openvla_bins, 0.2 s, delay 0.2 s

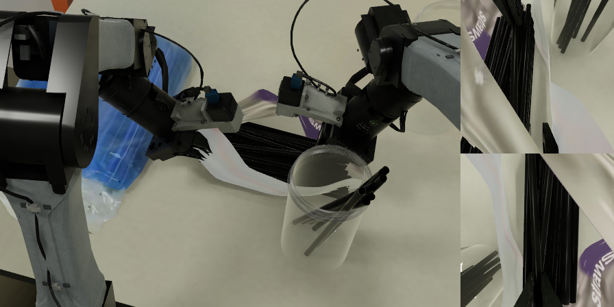R 130 2 822, -44 49 75, 27 -73 63, 8. L -22 0 831, 71 51 49, -26 83 -50, 14. Camera 752, 0 -57 -82

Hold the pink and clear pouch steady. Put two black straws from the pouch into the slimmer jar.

129 127 128 128 127 128 0 128 128 128 128 128 128 33
